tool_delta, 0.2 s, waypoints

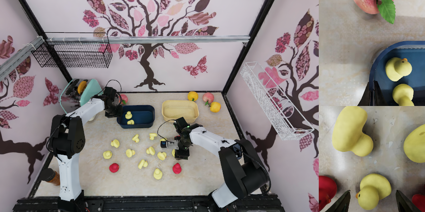R 100 768 317, -20 98 2, 4 -1 100, 72. L -268 745 561, 10 93 34, 99 -12 4, 6. Camera 796, 0 76 65, 100 0 0

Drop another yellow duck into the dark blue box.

R503502509500500501500 L500500500500500500494
